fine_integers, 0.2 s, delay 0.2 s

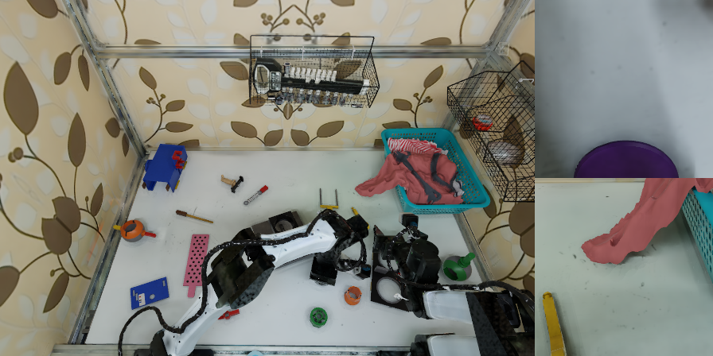R 337 -296 92, 95 0 -30, -1 -100 -1, 94. L 235 -92 28, 0 -1 -100, -96 29 -1, 69. Camera -120 54 893, 63 2 -78, 1 -100 -2
33742,-29589,9220,-25261,192,-18584,9380,23535,-9180,2770,18747,-25159,200,6860

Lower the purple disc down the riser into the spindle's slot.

33745,-29588,9232,-25259,192,-18590,9380,23485,-9090,1260,18700,-25183,47,6897
